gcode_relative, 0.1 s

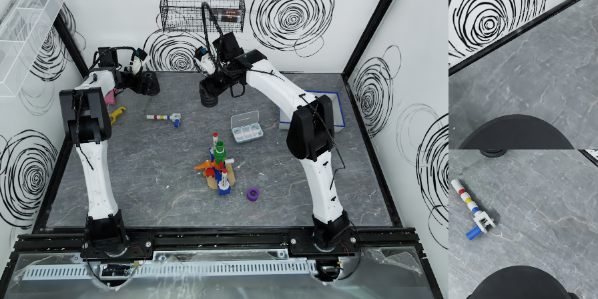R 475 38 192, 41 49 -77, 74 -67 -3, 62. L 608 270 95, 58 -58 -58, -67 -74 7, 61. Camera -196 20 860, 53 -4 -85, -3 -100 3

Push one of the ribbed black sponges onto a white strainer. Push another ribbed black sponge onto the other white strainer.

T1 G91 G1 X-8.0 Y-1.7 Z10.3 A-0.5 B0.1 C-0.9 S55.6
T2 G91 G1 X-9.4 Y-7.8 Z3.9 A0.0 B0.1 C-1.6 S56.2
